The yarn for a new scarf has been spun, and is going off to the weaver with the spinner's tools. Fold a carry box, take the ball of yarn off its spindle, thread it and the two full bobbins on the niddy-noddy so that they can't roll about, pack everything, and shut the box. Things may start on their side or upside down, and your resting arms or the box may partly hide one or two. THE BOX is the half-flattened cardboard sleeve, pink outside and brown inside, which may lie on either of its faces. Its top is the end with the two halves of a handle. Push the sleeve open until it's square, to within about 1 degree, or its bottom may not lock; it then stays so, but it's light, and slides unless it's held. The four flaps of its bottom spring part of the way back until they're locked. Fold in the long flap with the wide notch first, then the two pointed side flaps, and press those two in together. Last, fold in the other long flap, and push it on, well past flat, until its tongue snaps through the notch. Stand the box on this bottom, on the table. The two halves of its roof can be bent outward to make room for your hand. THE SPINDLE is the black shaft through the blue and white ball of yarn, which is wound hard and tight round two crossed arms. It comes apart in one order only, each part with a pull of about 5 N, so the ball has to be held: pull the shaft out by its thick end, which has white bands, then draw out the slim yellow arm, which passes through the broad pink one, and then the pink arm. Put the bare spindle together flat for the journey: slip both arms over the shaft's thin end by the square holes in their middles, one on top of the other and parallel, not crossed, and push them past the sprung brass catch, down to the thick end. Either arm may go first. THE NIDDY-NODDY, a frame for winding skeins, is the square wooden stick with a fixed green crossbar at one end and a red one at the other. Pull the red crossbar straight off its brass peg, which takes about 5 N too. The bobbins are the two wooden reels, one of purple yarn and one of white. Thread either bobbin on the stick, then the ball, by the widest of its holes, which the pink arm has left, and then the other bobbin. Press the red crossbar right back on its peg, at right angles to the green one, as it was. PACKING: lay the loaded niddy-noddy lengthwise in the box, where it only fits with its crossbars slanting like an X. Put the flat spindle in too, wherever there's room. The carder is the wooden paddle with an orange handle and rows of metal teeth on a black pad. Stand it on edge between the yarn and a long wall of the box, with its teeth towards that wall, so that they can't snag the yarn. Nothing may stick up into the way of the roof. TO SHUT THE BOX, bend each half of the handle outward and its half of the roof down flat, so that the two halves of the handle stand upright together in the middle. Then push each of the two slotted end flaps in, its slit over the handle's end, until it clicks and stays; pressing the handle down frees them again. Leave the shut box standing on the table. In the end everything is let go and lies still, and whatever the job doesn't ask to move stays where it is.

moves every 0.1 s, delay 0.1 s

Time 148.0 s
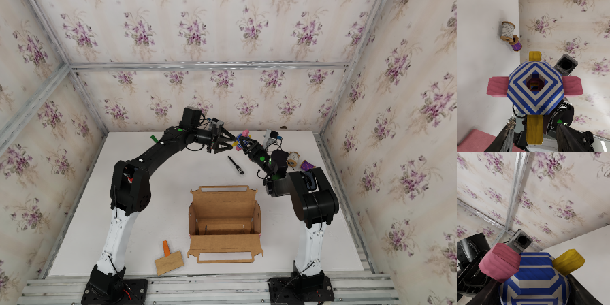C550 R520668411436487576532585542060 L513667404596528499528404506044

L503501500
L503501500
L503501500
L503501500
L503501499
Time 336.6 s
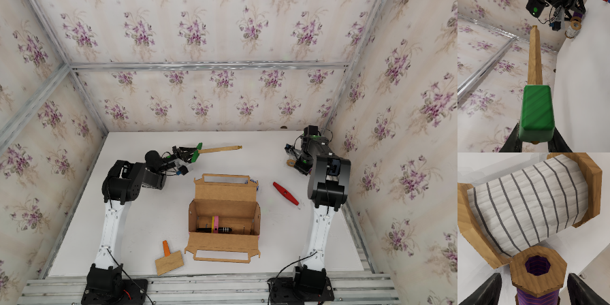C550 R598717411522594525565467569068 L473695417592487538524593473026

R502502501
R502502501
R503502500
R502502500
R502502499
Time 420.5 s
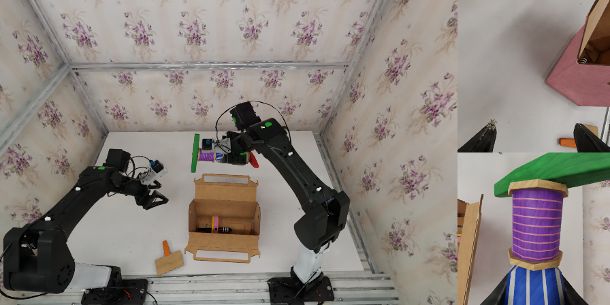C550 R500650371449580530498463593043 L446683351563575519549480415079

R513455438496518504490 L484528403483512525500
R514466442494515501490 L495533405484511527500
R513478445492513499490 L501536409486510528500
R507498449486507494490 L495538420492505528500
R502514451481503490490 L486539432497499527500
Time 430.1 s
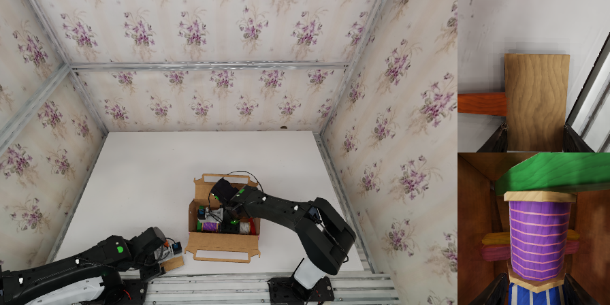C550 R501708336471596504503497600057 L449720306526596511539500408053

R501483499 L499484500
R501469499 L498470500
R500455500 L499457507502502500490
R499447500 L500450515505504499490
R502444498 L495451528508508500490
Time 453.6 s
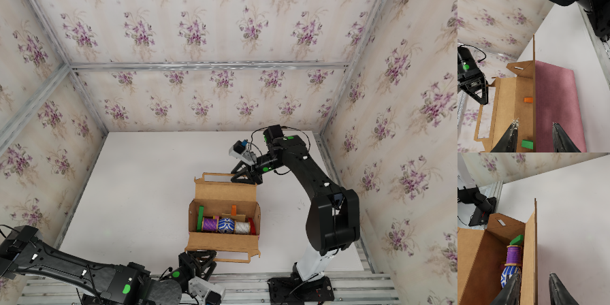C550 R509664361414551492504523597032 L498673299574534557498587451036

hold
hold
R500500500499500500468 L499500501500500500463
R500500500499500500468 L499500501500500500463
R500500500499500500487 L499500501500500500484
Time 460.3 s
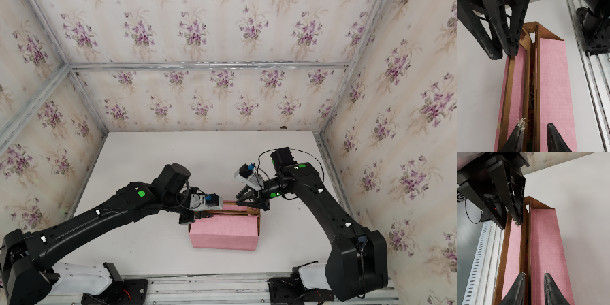C550 R513661342415552493505521598021 L492665335572568512499519402031

R491462485503494472500 L452454498488511495500
R493495480503497467539 L448472492483512491500
R496522484505501463539 L450482488480512487500
R497550491506505466521 L462499486483511483500
R496558500509507470500 L473507487487509481500
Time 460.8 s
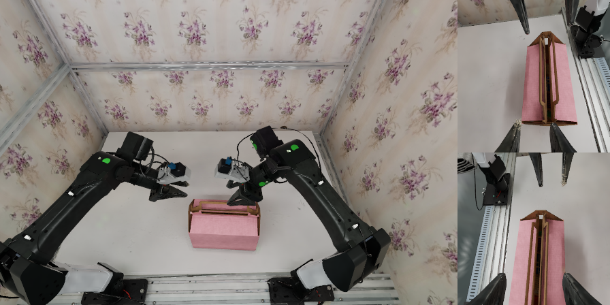C550 R505653333436576490496510599059 L471653342580560502499505400031

R495555509509509479500 L484527486492508482500
R491542514510508487500 L489544488494506484500
R487531518510507495500 L491551489497503486500
R483528516509506498500 L492548491501501486500
R487518514507505499500 L496525495504501489500
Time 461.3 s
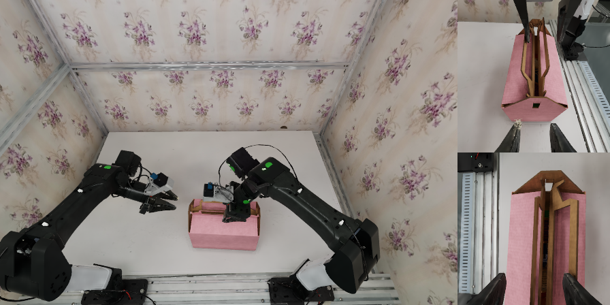C550 R502673332451587495500506600059 L464673338588547493497491400031

R490508513506505500500 L500504499506502491500
R494502513506504500500 L503489502507502493500
R497502510504504499500 L503489500504502494500
R498503508503503498500 L502491498502501495500
R499503507503503498500 L501492497501501496500
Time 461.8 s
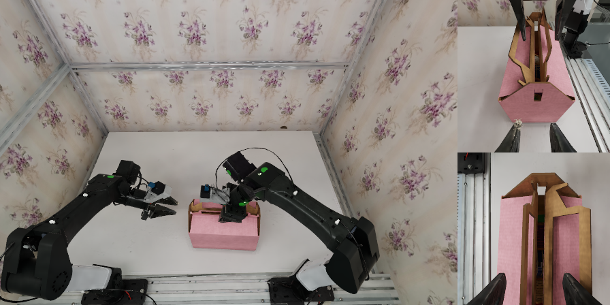C550 R500674334449586499503503600059 L464676338590543495496497400031

R499503505502502498500 L501494497
R500503504 L500495497
R500503502 L500497497
R500503501 L500498498
hold
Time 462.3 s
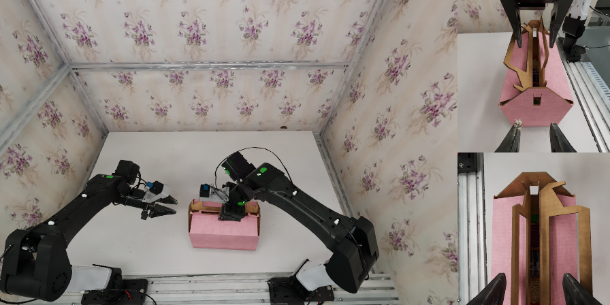C550 R500675336451587502505501600059 L464674338592540495495499400031

hold
hold
hold
hold
hold
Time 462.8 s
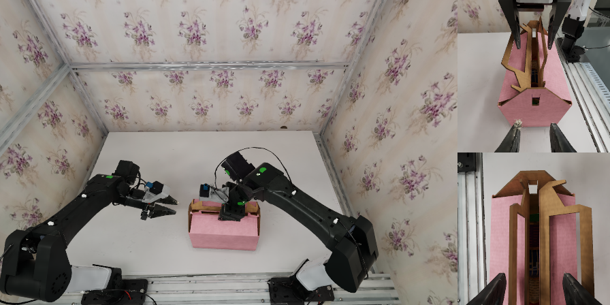C550 R500675336451587502505501600059 L464674338591540495495498400031

R500489499
R500478499
R500472499
R499470499
R501481499500500500533
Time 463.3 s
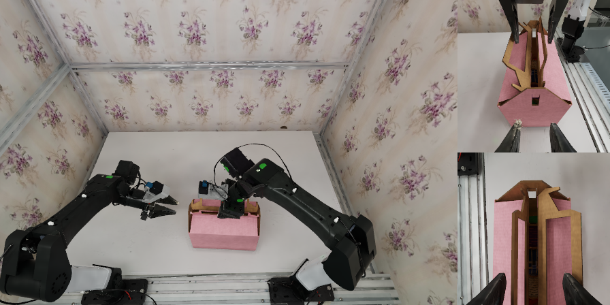C550 R499669337451587502505500600059 L464674338591540495495498400031

R502490500499500499533
R502494504499500499518
R502494508
R502496509
R502498510
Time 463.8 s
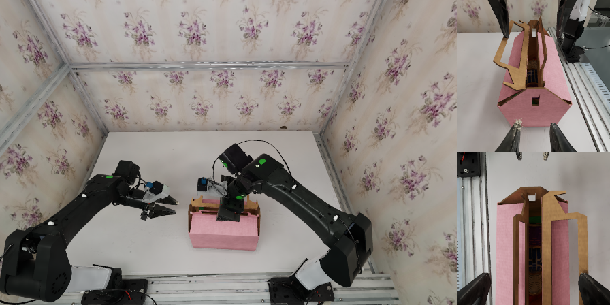C550 R499669337453588500505502600091 L464674338591540495495498400031

R502505508
R501509506
R500513503
R501511500
R503513496
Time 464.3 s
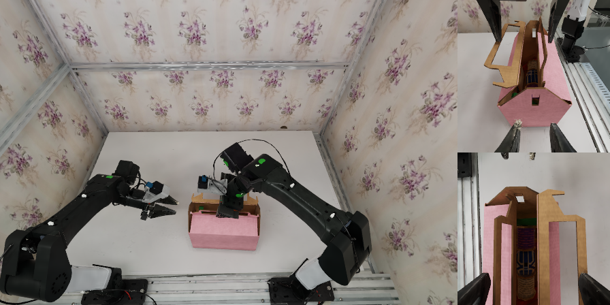C550 R498671341450586505505497600091 L464674338591540495495498400031

R505514493497499499500
R506516491496499498500
R507518489494498497500
R507517488493499497500
R502509494497499500500
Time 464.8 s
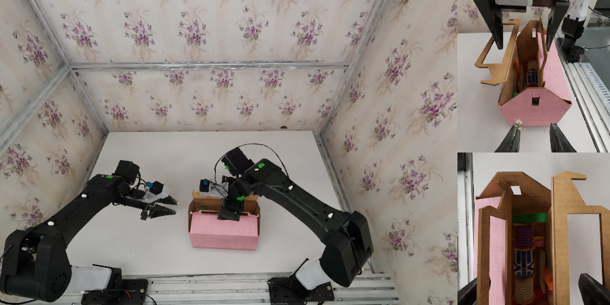C550 R500677340452588503506499600091 L464674338591540495495498400031

R500503496
R499499498
R497496499500498503500
R497495499500499503500
R497495499500499503500
R498495499
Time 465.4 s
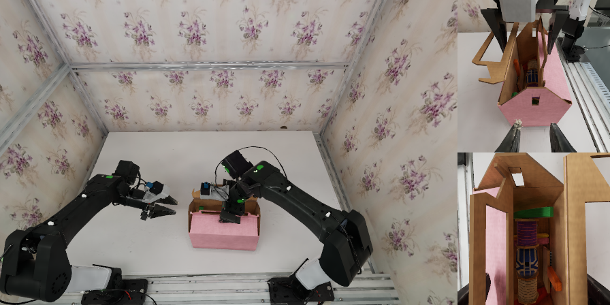C550 R501679340453588502506501600091 L464674338591540495495498400031

R498496499
R499496499
R499497499
R500497500
R500497500
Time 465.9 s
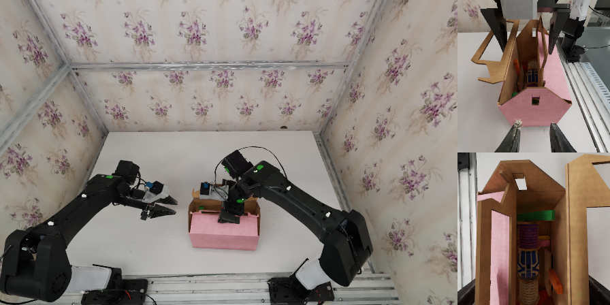C550 R500678339451587501505502600091 L464674338591540495495498400031

R500497500
R500498500
R501498500
R501498500
R500498500
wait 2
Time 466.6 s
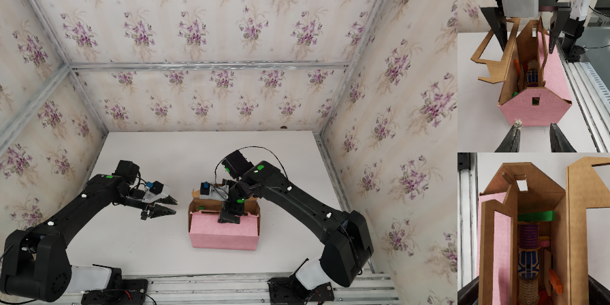C550 R500678339451587501505501600091 L464674338591540495495498400031

hold
R501500501500500500490
R500499500500500500490
R500499500500500500494
hold
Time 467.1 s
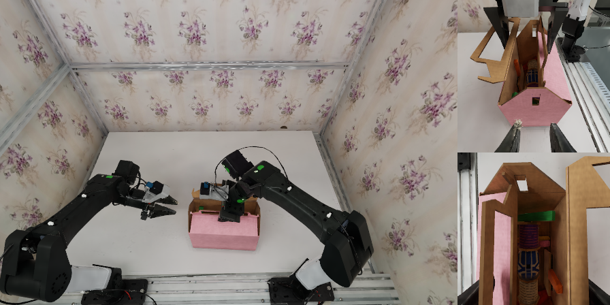C550 R500678339451587501504501600082 L464674338591540495495498400031

hold
hold
hold
hold
R500489500
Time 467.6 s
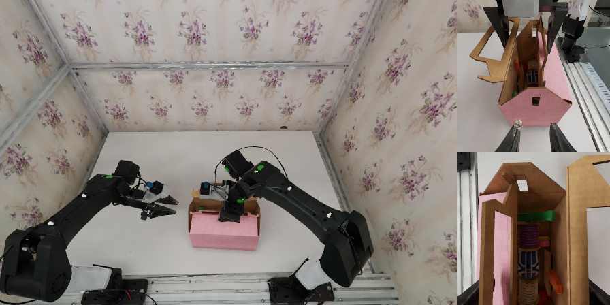C550 R500678339451587501504501600082 L464674338591540495495498400031

R500479500500500502500
R500469500501500503500
R501467499500500503500
R502469501495500505510
R503470503491500506510
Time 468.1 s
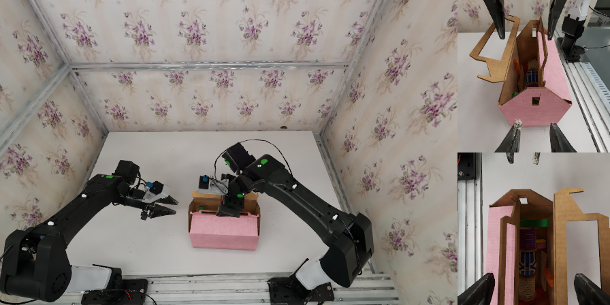C550 R499666340447585503504499600086 L464674338591540495495498400031

R503479510481501510506
R501490516471501513500
R500502519463501515500
R498505518459501516500
R496503506469499512500
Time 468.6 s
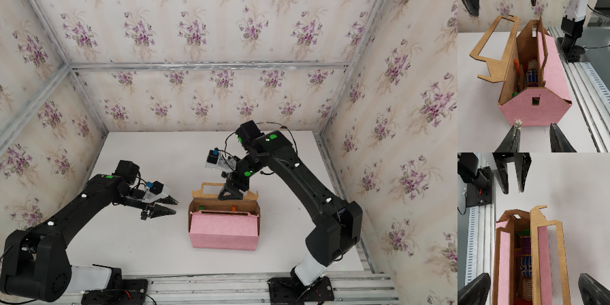C550 R501659351434574485509527596091 L464674338591540495495498400031

R495499496480498509500
R496497489489497505500
R497497491493498504500
R498499495495499502500
R498502496496499501500
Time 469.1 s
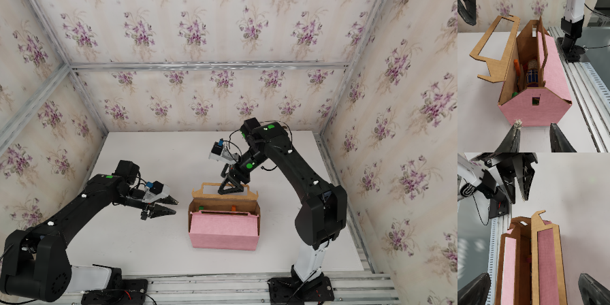C550 R500658351429566475506540591091 L464674338591540495495498400031

R498503497497499501500
R499503499
R499504500
R500505501
R500505501
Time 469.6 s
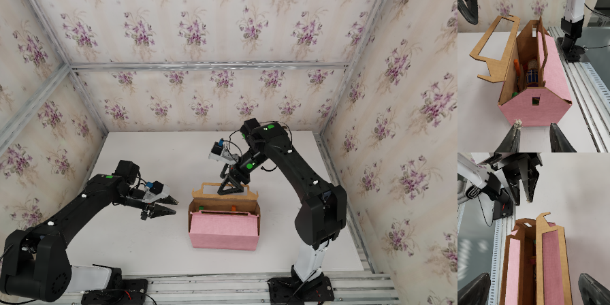C550 R500658350428564473504542591091 L464674338591540495495498400031

R500503501
hold
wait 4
R501510499
R501519498
R500519493
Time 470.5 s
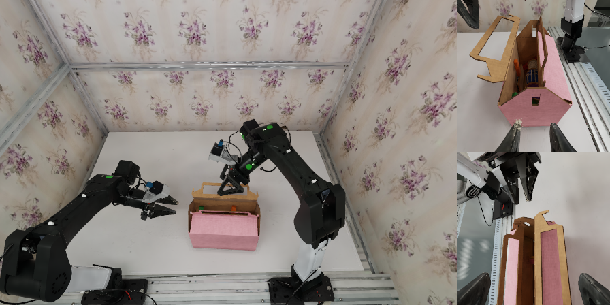C550 R500662350429564471505545589091 L464674338591540495495498400031

R499510490
R497496485505500501500
R497487480506500501500
R498484477506500500500
R500487476505500499500
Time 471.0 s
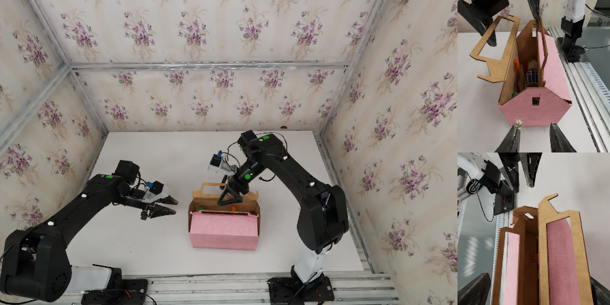C550 R499666343430564470503546589091 L464674338591540495495498400031

R501492477503501498500
R501496478503501497500
R501499480503501496500
R502500482503501496500
R502500487503502497500
